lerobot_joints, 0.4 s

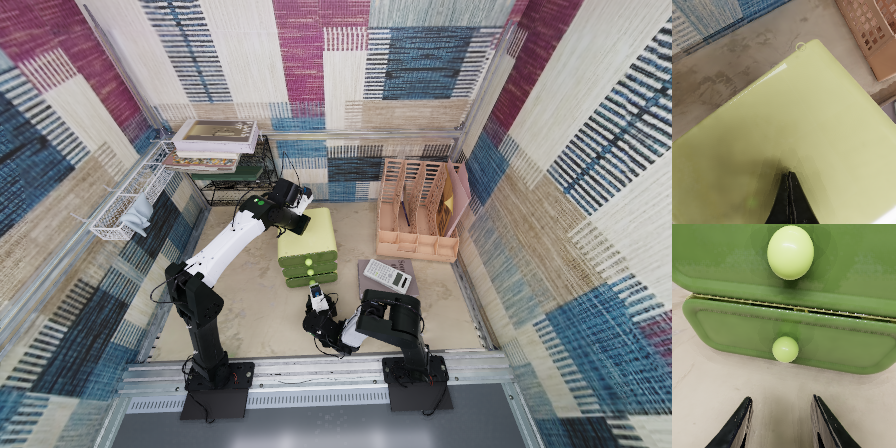R joints 73 110 32 45 51 25, 237 11 42, 89 28 -35, 30 -95 1, 39. L joints -32 110 113 -59 -1 0, 416 48 241, 47 -29 -83, -52 -85 0, 0. Camera -123 -54 893, 63 -2 -77, -3 -100 0
{"right_j1.pos": 72.5, "right_j2.pos": 110.3, "right_j3.pos": 32.2, "right_j4.pos": 45.5, "right_j5.pos": 50.6, "right_j6.pos": 25.2, "right_grip.pos": 43, "left_j1.pos": -32.2, "left_j2.pos": 109.7, "left_j3.pos": 113.3, "left_j4.pos": -59.0, "left_j5.pos": -1.0, "left_j6.pos": -0.1, "left_grip.pos": 0}

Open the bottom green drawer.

{"right_j1.pos": 69.5, "right_j2.pos": 111.8, "right_j3.pos": 35.1, "right_j4.pos": 46.7, "right_j5.pos": 46.4, "right_j6.pos": 21.3, "right_grip.pos": 42, "left_j1.pos": -32.3, "left_j2.pos": 110.2, "left_j3.pos": 112.6, "left_j4.pos": -59.6, "left_j5.pos": -1.1, "left_j6.pos": -0.1, "left_grip.pos": 0}
